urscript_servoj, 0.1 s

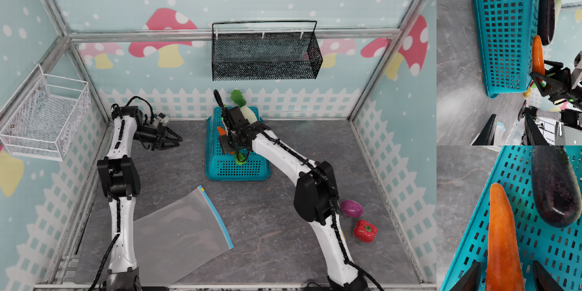R joints 34 134 124 -45 8 11, 503 6 122, 54 19 -82, 34 -94 1, 57. L joints 6 156 154 -94 65 9, 507 206 127, 5 -90 -43, 0 -43 90, 31. Camera -121 48 887, 63 0 -78, 0 -100 0
servoj([0.5942, 2.3351, 2.1642, -0.7873, 0.1480, 0.1941]) # right
rq_move(99) # right
servoj([0.1047, 2.7171, 2.6812, -1.6387, 1.1298, 0.1565]) # left
rq_move(170) # left

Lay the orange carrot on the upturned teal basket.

servoj([0.5982, 2.3261, 2.3041, -0.9530, 0.1480, 0.2011]) # right
rq_move(96) # right
servoj([0.1051, 2.7126, 2.6671, -1.6550, 1.1268, 0.1569]) # left
rq_move(169) # left
